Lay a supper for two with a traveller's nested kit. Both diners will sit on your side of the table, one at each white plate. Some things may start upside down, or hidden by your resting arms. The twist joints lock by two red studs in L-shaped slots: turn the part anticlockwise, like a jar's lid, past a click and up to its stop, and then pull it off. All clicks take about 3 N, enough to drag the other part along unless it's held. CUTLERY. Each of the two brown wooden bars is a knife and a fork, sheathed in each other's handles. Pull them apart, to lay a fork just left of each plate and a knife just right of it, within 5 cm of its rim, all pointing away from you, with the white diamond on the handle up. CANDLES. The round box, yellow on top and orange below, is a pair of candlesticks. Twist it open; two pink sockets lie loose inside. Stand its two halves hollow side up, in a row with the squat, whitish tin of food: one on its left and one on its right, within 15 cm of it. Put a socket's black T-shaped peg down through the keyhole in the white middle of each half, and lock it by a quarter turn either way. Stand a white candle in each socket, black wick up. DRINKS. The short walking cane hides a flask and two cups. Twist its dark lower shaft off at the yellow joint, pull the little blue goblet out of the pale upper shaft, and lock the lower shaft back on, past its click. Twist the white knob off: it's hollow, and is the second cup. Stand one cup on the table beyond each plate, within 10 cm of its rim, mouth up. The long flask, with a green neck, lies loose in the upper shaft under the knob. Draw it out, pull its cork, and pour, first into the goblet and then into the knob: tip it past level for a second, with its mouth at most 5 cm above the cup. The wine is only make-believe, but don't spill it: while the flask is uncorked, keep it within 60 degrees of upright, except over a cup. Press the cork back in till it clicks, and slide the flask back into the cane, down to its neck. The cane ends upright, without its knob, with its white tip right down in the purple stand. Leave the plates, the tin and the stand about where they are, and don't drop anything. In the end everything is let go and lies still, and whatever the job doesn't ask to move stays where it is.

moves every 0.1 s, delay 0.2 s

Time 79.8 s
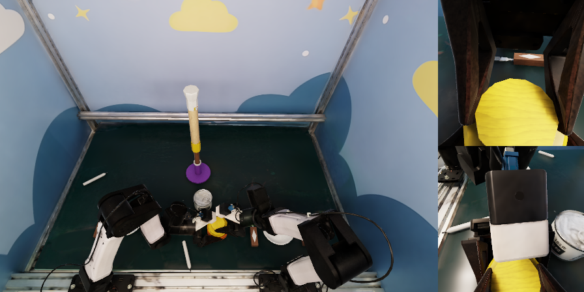C550 R503703331411546501501500600048 L508716330595530507508499400080

R503500494494506498490 L500501499
R503505492493505497490 L500501499
R503507492493503497490
R504508493494502497490
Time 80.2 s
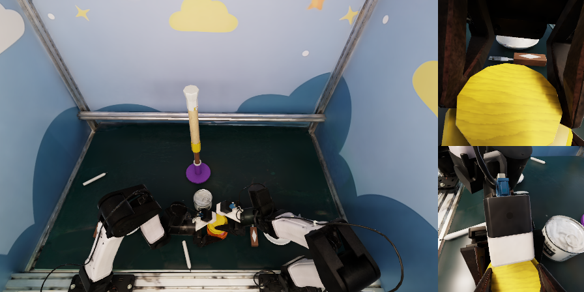C550 R502699332411544507506497600048 L508716330595530507508499400080

R503506495495501497490
R503504496496501498490
R503505496496501498490
R503505496496501498490
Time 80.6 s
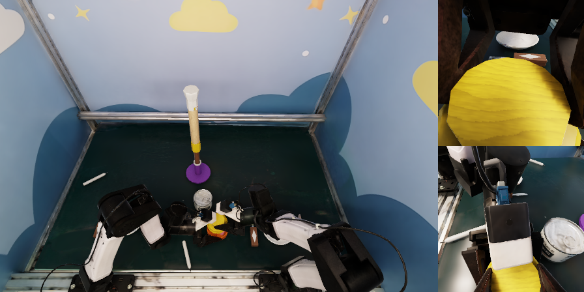C550 R502698332411544507507498600048 L508716330595530507508499400080

R503506496495501497490
R503507496495501497490
R503507496495501497490
R502506497496501498490
